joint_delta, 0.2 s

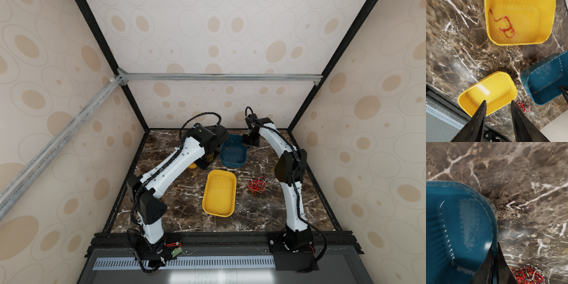R joints 15 138 132 -73 -4 28, 491 -164 95, 16 12 -98, -21 -97 -15, 4. L joints -42 106 112 -87 -12 -92, 296 86 222, 25 5 -97, 76 -63 16, 39. Camera -54 63 793, 65 -2 -76, -1 -100 1

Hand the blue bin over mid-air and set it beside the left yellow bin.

R533404411529530622496 L500500500500500500499
